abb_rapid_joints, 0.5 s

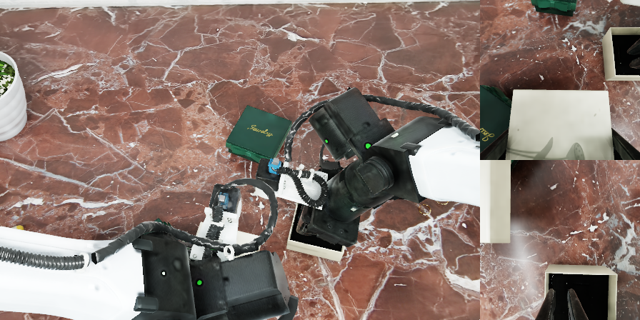R joints 34 82 42 -32 -16 -39, 210 -109 61, 9 39 -92, 97 -26 -1, 15. L joints -80 92 50 -30 -36 -60, 147 11 76, 61 -15 -78, -25 -97 -1, 88. Camera -119 -12 727, 55 0 -83, -1 -100 0
T_ROB_R: MoveAbsJ [33.9,81.8,42.4,-31.9,-15.6,-38.5], vmax, fine, tool0;
T_ROB_R: g_MoveTo 14.9;
T_ROB_L: MoveAbsJ [-80.1,91.7,49.6,-29.8,-36.2,-60.0], vmax, fine, tool0;
T_ROB_L: g_MoveTo 87.7;

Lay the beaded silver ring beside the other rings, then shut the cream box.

T_ROB_R: MoveAbsJ [33.8,83.1,42.3,-30.1,-15.2,-38.1], vmax, fine, tool0;
T_ROB_R: g_MoveTo 14.2;
T_ROB_L: g_MoveTo 85.7;
